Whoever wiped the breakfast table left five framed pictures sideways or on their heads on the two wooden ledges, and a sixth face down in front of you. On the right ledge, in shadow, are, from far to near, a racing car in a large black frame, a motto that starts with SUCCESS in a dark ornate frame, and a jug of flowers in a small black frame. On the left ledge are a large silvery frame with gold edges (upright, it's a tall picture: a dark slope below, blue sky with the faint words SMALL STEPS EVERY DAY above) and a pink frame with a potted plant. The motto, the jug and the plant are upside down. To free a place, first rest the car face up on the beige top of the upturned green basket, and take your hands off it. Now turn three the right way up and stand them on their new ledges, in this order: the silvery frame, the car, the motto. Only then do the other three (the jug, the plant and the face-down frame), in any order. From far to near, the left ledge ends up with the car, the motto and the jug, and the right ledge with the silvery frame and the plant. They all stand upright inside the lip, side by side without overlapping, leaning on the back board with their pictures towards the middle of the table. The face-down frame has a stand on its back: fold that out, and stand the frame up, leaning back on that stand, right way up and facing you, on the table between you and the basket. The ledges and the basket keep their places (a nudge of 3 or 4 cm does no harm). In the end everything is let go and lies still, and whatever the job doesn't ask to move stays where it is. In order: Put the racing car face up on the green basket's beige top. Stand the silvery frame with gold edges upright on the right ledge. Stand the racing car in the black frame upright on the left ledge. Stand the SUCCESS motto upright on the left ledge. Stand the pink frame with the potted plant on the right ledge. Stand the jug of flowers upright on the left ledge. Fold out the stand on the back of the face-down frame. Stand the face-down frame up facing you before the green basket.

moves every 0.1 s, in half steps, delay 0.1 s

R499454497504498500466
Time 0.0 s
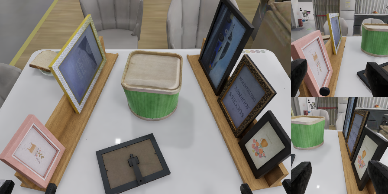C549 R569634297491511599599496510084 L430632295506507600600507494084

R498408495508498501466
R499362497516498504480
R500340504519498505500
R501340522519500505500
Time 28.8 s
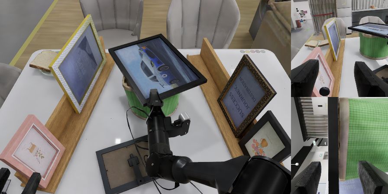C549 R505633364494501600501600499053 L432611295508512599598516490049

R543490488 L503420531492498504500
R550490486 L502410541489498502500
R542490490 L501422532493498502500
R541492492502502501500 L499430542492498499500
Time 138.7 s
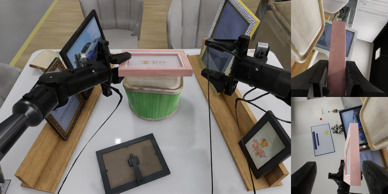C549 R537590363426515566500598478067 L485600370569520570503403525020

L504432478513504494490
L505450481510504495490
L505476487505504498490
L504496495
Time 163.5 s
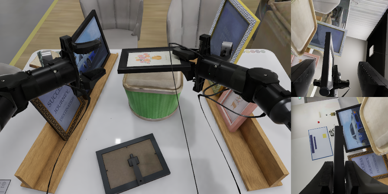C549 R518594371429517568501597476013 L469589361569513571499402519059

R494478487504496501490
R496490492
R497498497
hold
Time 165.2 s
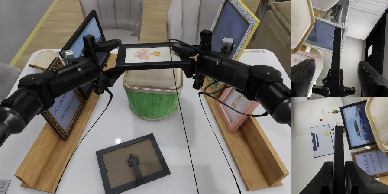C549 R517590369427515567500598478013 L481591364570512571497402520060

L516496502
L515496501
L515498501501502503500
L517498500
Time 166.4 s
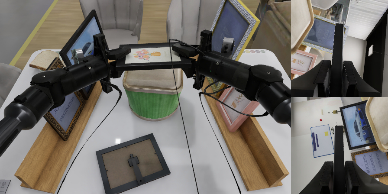C549 R517591369427515567501598479013 L486592367570512570497402520013

L503498492502504501487
L503498492502504501487
L503498492
L502498494
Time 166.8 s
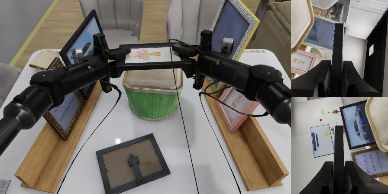C549 R517591369427515567500598478013 L486591366571513570498402520013

L501498496
hold
hold
R499500502500500500536
R499500502500500500536
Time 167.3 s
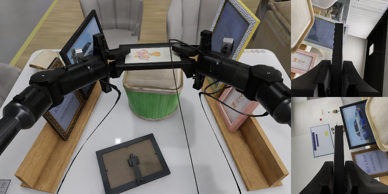C549 R517591369427515566500598478017 L486591366571513569498402520013

R499500502500500500528
R500502500500500500508 L497492503
L497492503
L497492503
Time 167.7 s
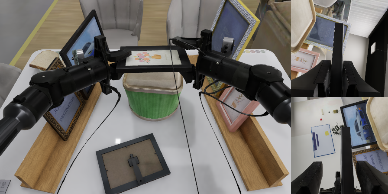C549 R517590369427514567500598479048 L486593365572514568500402520013

L497492503
R514506497 L497494503
R526510493 L499494504
R550510484 L499496504
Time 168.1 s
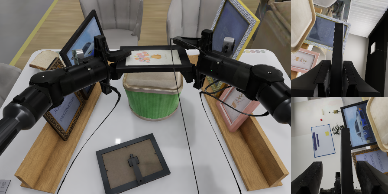C549 R518590369427514567500598479048 L486592365572513568500402520013

R564508477 L499496504
R575500474 L492506497502500505490
R579494471498500499500 L486514493504502512490
R558498476 L486518493503504514490
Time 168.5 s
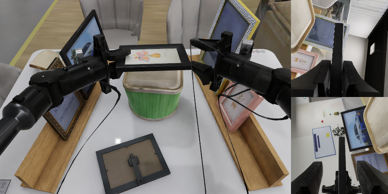C549 R530589366428514568499598480048 L486592365571513569500402519013

R527506484 L474528484504506523490
R505512491 L464538476506508530490
R497516497495498502500 L449546466509512540490
R498516499495498502500 L442548461509512544490
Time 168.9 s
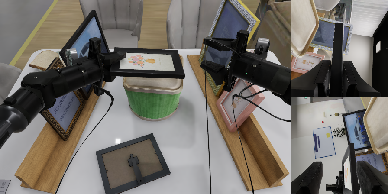C549 R536587364428514569501598481048 L481594363571518568510402515013

R498516499 L434552459511512547490
R498514499 L428554459510512548490
R498512499 L446544472506508536490
R499508502 L444546473504508536490
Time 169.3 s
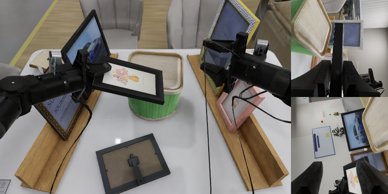C549 R536589364428515568500598480048 L469598355570531565536407505013

R499504502 L436550470504506536490
L446548474503506531490
R501504503 L437550475503504533490
R499504502 L431552474503504537490
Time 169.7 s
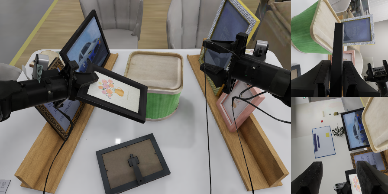C549 R536589363428514568500598479048 L461601350567539563551414499013

R499504502 L438550477501504532490
L432552475502504535490
L427556473501504537490
L433552480501504532490
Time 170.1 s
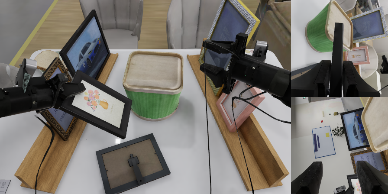C549 R536589364428514568500598479048 L453604344562547562565424493013

L428554480500504534490
L424558476500504536490
L432554481500502530490
L428556480500502534490
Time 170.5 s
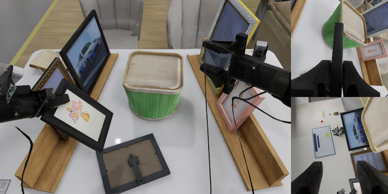C549 R536589364428514568500598479048 L441608338554557562579440486013

L422558480501502537490
L435554485500502530490
L429558485499500532490
L423560484498502535490
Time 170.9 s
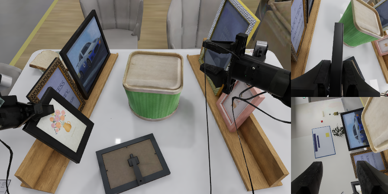C549 R536589364428514568500598479048 L432612334545563564588456482013

L417564482499502538490
L414566485499500538490
L422566491499500532490
L425564500499498525490
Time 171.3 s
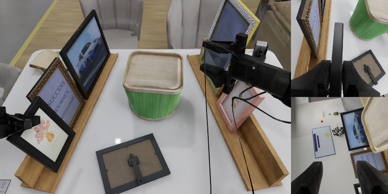C549 R536589364428514568500598479048 L422617329535569564594474477013

L437562509498494516490
L448562513495494507490
L456566516493492502490
L460568515492492497490
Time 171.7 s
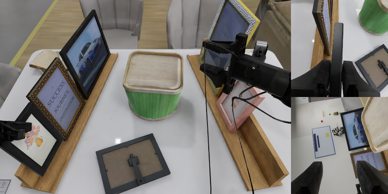C549 R536589364428514568500598479048 L417620329530570565595482475013

L464568517492492497490
L467568514492492497490
L472566513492492497490
L473564509492492497490
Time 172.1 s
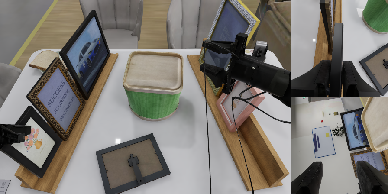C549 R535589364428514568500598479048 L414625330529570565595482476013

L478558509493494495490
L480554508493494495490
L483554506491494495490
L483554505491494497490
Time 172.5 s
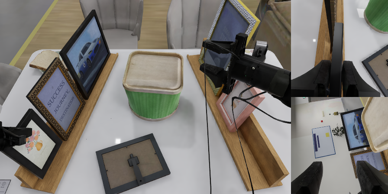C549 R535589364428514568500598479048 L413629330529570566595482476013

L484556503491494497490
L484556503491494497490
L484552503491494495490
L486546503491494495490
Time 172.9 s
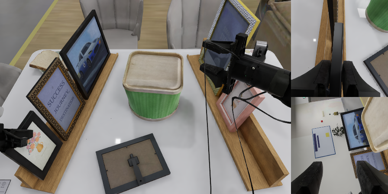C549 R535589364428514568500598479048 L413631330529570565596482476013

L487542501491494497490
L487540501491496497490
L487540500491496497490
L489540500491496497490
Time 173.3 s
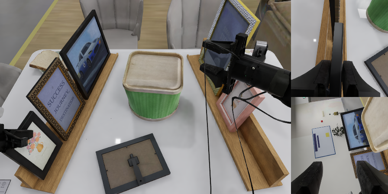C549 R535589364428514568500598479048 L412632331529570566596482477013

L492532499492496497490
L494518500
L498508499
hold
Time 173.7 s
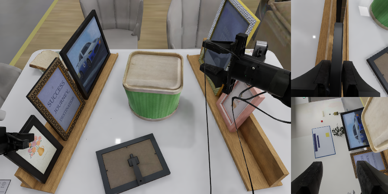C549 R535589364428514568500598479048 L412637331529572564596480479013

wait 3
L498500499500500500536
L498500499500500500536
L500500500500500500528
L502500501500500500508
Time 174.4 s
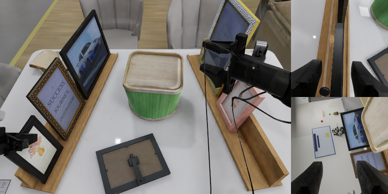C549 R535589364428514568500598479048 L411637331529571564596480479047

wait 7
L498490493498502499500
L498480489497502497500
L494458483
L491440478
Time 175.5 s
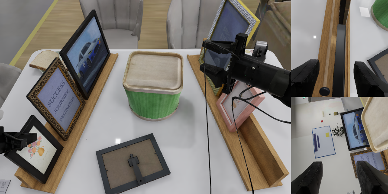C549 R535589364428514568500598479048 L410635330528571564596480480047

L488426474
L487420472
L492432476498506506492
L501444481500508513492
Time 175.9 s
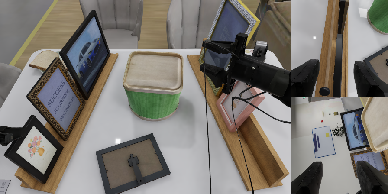C549 R535589364428514568500598479048 L407622327529571564596480479045

L511462487502514518495
L519474490502516522500
L530484494504524525500
L536492496503528527500
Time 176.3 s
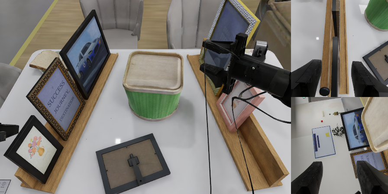C549 R535589364428514568500598479048 L409617326527573563596488473040

L539498499504534529500
L540504500503536531500
L544508501505538534500
L544514503504538536500
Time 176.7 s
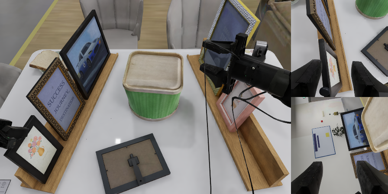C549 R535589364428514568500598479048 L417617325529576558588503452040

L543520505504538536500
L543524505505538534500
L541524504503536531500
L534522506504532529500
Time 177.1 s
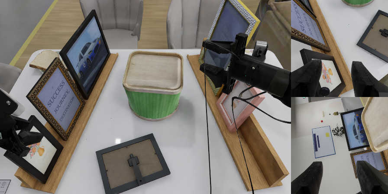C549 R535589364428514568500598479048 L425620325530580553575515435040

L527520508504526525500
L511514506504516518500
L506512507505512517500
L505512508503510514500
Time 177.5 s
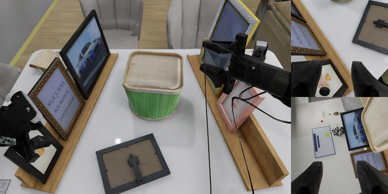C549 R535589364428514568500598479048 L430622325530582549562522425040

L507512509503512514500
L505510508503510514500
L505512508503510516500
L505514510503510516500
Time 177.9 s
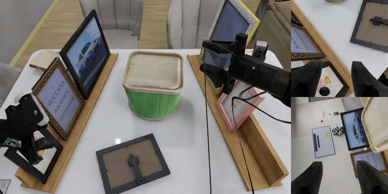C549 R535589364428514568500598479048 L433623325530583547556525421040

L503514510503508514500
L497512509503504510500
L492508510504502508500
L490506511504500508500
